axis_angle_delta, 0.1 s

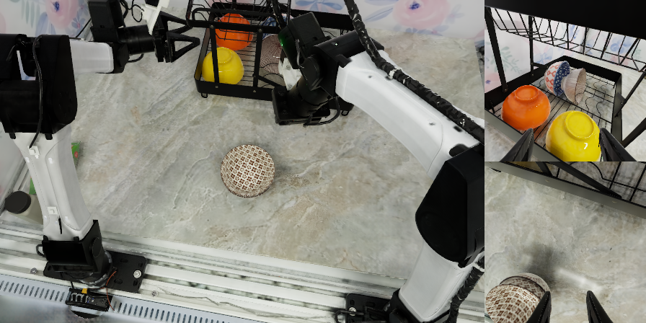R 345 -38 132, 18 22 -96, 35 -93 -15, 36. L 533 213 144, 45 -88 -13, -87 -47 16, 63. Camera -39 -8 718, 42 7 -91, 16 -99 0

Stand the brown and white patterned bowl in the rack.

right position: -5.1 -0.2 -0.6; rotation: -0.33 0.94 0.10 12.7; gripper: 3.6
left position: 0.0 0.0 0.0; rotation: -0.21 -0.66 -0.72 0.1; gripper: 6.4
